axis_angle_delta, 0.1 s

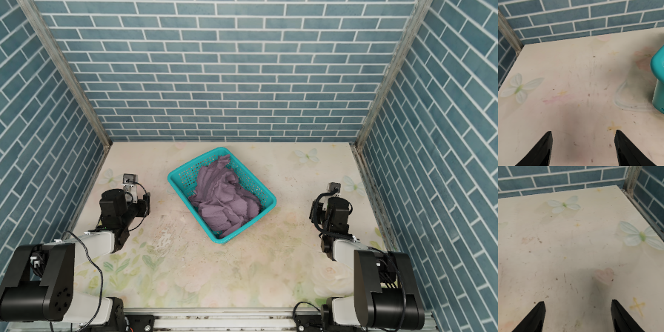R 364 -336 83, 86 -12 -50, -16 -99 -3, 63. L 388 319 102, 89 5 -46, -1 -99 -11, 62. Camera -134 -60 880, 65 -1 -76, 0 -100 1

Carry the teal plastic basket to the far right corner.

right position: -1.3 3.8 4.8; rotation: 0.30 0.12 -0.95 10.9; gripper: 5.1
left position: 2.0 -2.0 3.4; rotation: -0.45 0.49 -0.75 15.3; gripper: 5.1
